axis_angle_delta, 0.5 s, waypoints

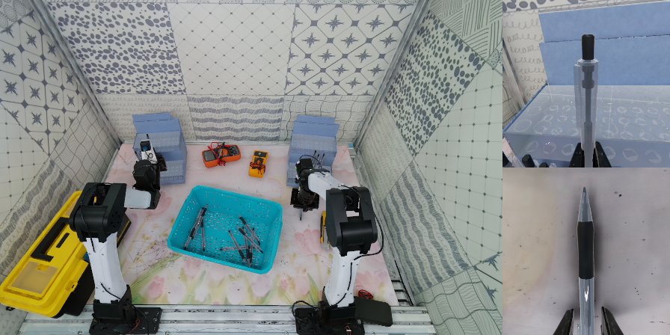R 391 -272 15, 14 -3 -99, -20 -98 0, 23. L 569 331 144, 97 25 -3, 25 -97 -7, 8. Camera -115 -67 888, 63 0 -78, 0 -100 1

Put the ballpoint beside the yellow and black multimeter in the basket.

right position: 0.1 -0.1 0.4; rotation: 0.07 -1.00 0.00 0.4; gripper: 0.0
left position: -0.1 0.0 -3.7; rotation: -0.17 0.98 0.07 0.8; gripper: 0.0
